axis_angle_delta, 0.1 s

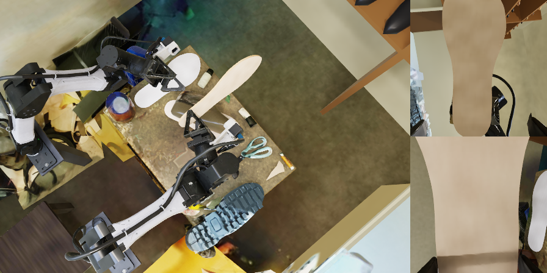R 477 -115 281, 39 91 -15, 16 -22 -96, 72. L 505 4 277, 41 -89 22, -15 17 97, 92. Camera 363 -300 1165, 12 14 -98, 77 -63 0

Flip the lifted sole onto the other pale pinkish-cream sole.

right position: -0.2 0.0 2.8; rotation: 0.03 -0.49 -0.87 2.9; gripper: 3.1
left position: 0.7 -0.8 0.9; rotation: -0.99 -0.08 0.12 3.1
